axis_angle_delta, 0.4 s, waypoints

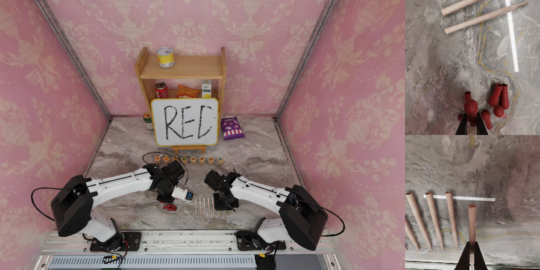R 130 -161 35, -2 -1 -100, 4 -100 0, 5. L 174 75 55, 3 -15 -99, -96 28 -7, 11. Camera -122 -64 874, 63 0 -78, -1 -100 -1

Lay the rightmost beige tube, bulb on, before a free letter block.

right position: 0.4 1.4 2.8; rotation: 0.80 0.17 0.58 8.5; gripper: 0.1
left position: 1.3 -0.9 1.7; rotation: -0.42 0.13 0.90 23.9; gripper: 0.8
